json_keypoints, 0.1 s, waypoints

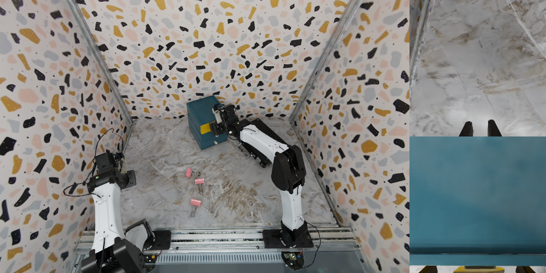R 511 -16 199, 68 31 -66, 42 -91 1, 65. L 214 398 163, 44 12 -89, 26 -97 0, 11. Camera -123 51 877, 64 0 -77, -1 -100 -1
{"right": {"points": [428.9, -53.9, 278.2, 492.6, 22.0, 198.4, 528.5, -54.6, 199.0]}, "left": {"points": [161.5, 383.1, 270.3, 218.1, 382.4, 163.3, 209.9, 412.7, 163.3]}}

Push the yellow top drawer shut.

{"right": {"points": [430.0, -53.1, 281.5, 493.3, 22.7, 201.3, 529.3, -54.3, 201.8]}, "left": {"points": [161.8, 383.2, 270.5, 218.2, 382.8, 163.6, 210.3, 412.2, 163.6]}}
